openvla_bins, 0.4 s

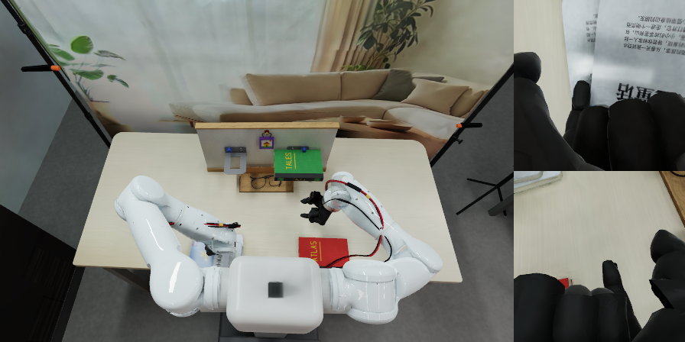R 184 156 1260, -64 -21 74, -4 -95 -31, 44, tips -15 -125 197, -12 -178 194, -20 -127 109, -5 -129 101, 11 -124 92. L -131 270 1286, 40 -24 89, -52 74 43, 37, tips -29 113 191, -29 158 187, -34 122 110, -15 126 104, -3 128 97. Camera 1277, -2 -52 -85

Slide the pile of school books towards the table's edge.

145 156 117 156 174 105 115 128 128 128 128 128 128 128 128 128 128 128 128 128 128 128 127 137 122 128 128 128 108 128 128 128 127 129 128 128 128 128 128 128 128 128 128 128
